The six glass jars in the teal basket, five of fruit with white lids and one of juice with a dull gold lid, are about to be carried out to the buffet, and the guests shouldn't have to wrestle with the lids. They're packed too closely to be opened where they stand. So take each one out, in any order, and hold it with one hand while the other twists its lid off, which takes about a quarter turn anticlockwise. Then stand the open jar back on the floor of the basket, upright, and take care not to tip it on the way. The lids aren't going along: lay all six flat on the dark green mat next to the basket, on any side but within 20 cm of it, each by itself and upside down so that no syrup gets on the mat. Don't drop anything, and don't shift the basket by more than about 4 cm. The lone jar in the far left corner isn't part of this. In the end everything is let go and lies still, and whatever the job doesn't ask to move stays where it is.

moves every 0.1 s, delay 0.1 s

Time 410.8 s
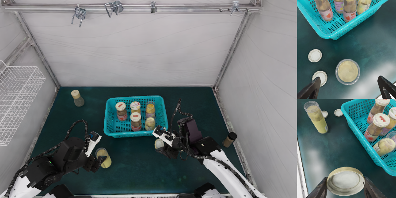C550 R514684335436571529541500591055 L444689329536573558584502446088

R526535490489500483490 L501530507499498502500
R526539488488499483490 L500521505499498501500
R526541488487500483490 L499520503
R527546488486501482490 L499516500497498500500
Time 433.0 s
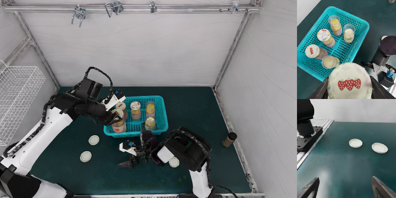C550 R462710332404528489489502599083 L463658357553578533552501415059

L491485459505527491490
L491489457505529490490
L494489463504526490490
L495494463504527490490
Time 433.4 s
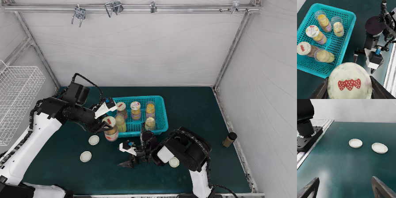C550 R462710332404528489489502599083 L456660347558578522535500406059

L496499463504529489490
L496511464502531488490
L496518467500531488490
L503509474500525487490
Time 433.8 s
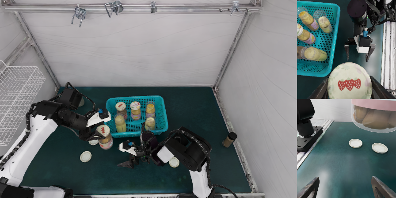C550 R462710332404528489489502599083 L451667339562578507513499401059

L504510476500525487490
L504514475500526486490
L501522474499526486490
L500528474497526487490
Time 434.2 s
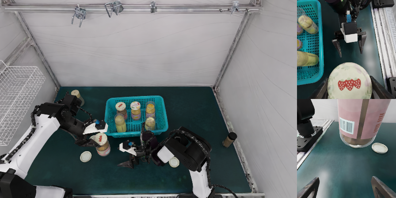C550 R462710332404528489489502599083 L447678334562578491487499401059

L503519479498521487490
L506519485499518488490
L506521490501515489490
L506520493500512490490
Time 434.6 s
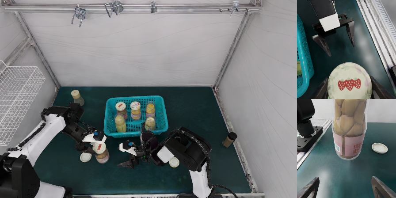C550 R462710332404528489489502599083 L446689331560577480468501405059

L507521493498510491490
L507519492497509492490
R495501499500498502500 L507514490495506492490
R489501498499496504500 L507508489493504493490
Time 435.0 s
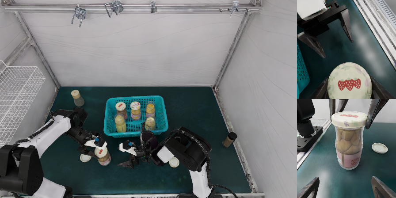C550 R462710332404527489489501599083 L445697331559577477460503408059

R476503496499492507500 L505504489493502494490
R464505492498488511500 L505504490493500495490
R471502492498490509500 L505502488493500495490
R470501491498490510500 L503506488493500496490
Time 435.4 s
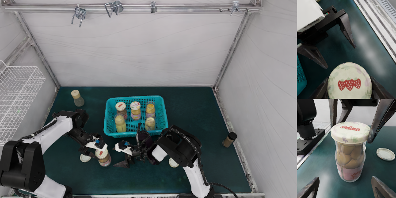C550 R452713331404520478478503598083 L446699332559577476459503409059

R468499491498489511500 L502511488493500497490
R472500495498491510500 L501511488493500498490
R480504493498493506500 L500510488493500499490
R488503494498495504500 L499510488493501499490
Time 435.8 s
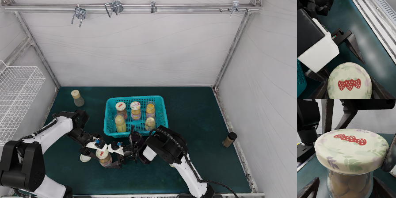C550 R444714330406512469469502595083 L446699331561575476459504409059

R492502498499498503460 L499510488492501500490
R495504498499499502460 L499510488493501500490
R501504499499505500477 L500507490493493499490
R503503500499508499482 L501503493494485498490
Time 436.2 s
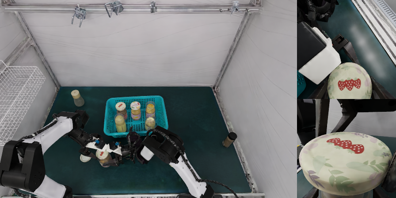C550 R442713330406510469469501595061 L446699331561575475459503409059

R503499501499512500482 L501503493494477498490
R502494503499514501482 L501502496493472498490
R502496505498516500490 L501501500493469498490
R502498508498516499490 L500501502493467498490
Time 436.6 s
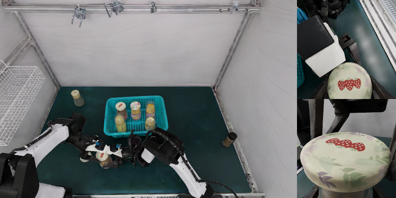C550 R443713329404510475475500597061 L447699329565575489479504402059

R502500508498516499490 L500500502493467498490
R502501508498516499490 L499500503493467498490
R503503508498516499490 L500500503493467498490
R504504509499516498490 L500499503493467498490
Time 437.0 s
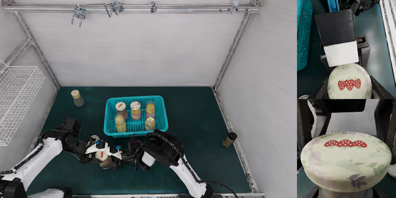C550 R442713329402510485485501599061 L446699330566575509510503401059

R505506509499516498490 L499499503494467498490
R506507508498516497490 L499499504494467497490
R505506510498517498490 L499498505495467497490
R504505511498517498490 L499498506495467497490
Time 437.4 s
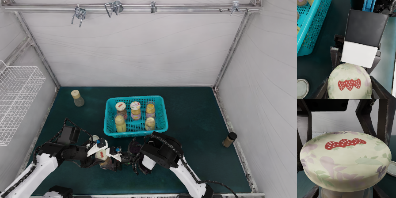C550 R442713329401509494494500600061 L446699329560575526538502407059

R502504508498514498490 L496499507496467498490
R500504505499512498490 L495499507497467498490
R501504505499510498490 L496490502496479498490
R502504504499508498490 L498481497496491498490
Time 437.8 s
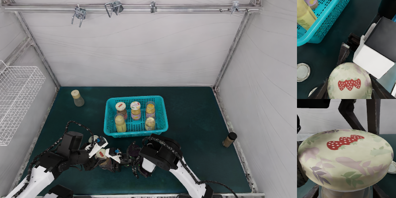C550 R441713329400509503503500600061 L445698330549577542562503422059

R504504504499506498490 L500481496496498498490
R504504504499505498490 L497478496499502495490
R505504504499505498490 L493483495500504493490
R505504504499505498490 L492482495501505491490
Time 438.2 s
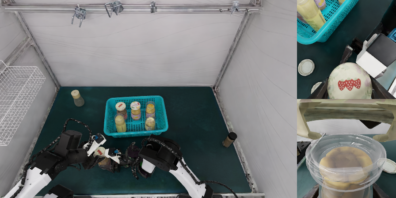C550 R441713329400509503503500600061 L443694330549576543565501424059

R505504504499505498490 L499482494503508491490
R504504504499505498531 L503482495503507492490
R505504504499505498531 L504485495503506493490
R504502503499504499524 L502486497503503494490
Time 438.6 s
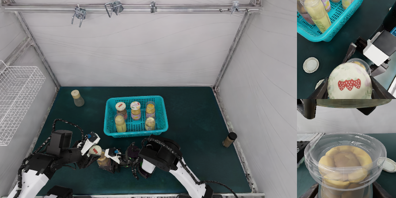C550 R441715330401511505506501600091 L440691331552572545565500424059

R502498502 L501485499503502494490
R501497502 L500486500503501494490
R501497501 L500486500503501494490
R501497501 L502487499503502494490
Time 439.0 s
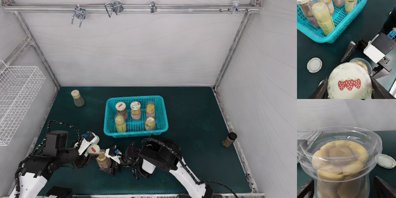C550 R442715330401511507507501600091 L438688331553569550567502426059

R501497501 L504489498502503495490
R501497501 L506491497501504495490
R501497501 L506491497500504496490
R501497500 L506492497500503496490
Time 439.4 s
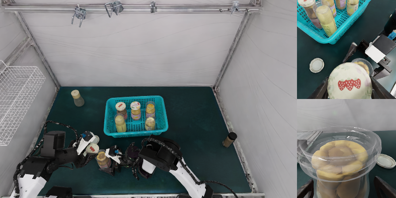C550 R442715330401511507508501600091 L438688332553568550567502426059

R501497500 L505492498500503496490
R501496499 L505492498500503496490
R500495499 L505492498500503496490
R500495499 L506492498500503496490
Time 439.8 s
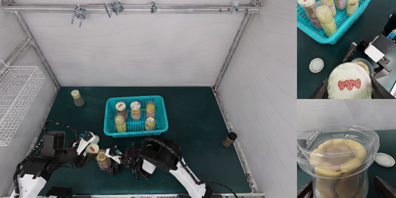C550 R442716330401512508508502600091 L438688332553568550567502426059

R500495499 L506492498500503496490
R500495499 L506492498500503496490
R500495499 L506492498500503496490
R500495499 L506492498500503496490
R500495499 L505493498500503497490
R500494500 L503496498500502498490
R499495500 L501499498
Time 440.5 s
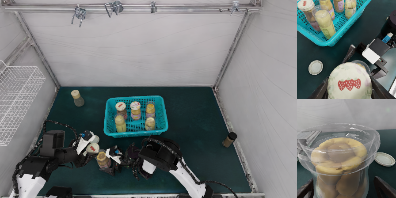C550 R442715330401512508508502600091 L439685331556566550566501425059

R499495500 L501500499
R499496500
R499496500
R500496501
R500496501
R500496501
R500496501
R500496501
R500496501
R500497501
R504494500 L502494505499497495490
R508491499 L503488511498494490490
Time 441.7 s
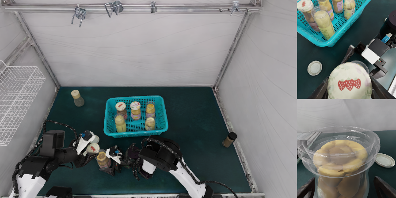C550 R442715330401511508508502600091 L439685331557566549565500424059

R519483499501502501500 L506479515496490483490
R527477499501505501500 L507473518495487478490
R532472500500507499500 L508468519494487476490
R532468502498508497500 L509466518493487474490
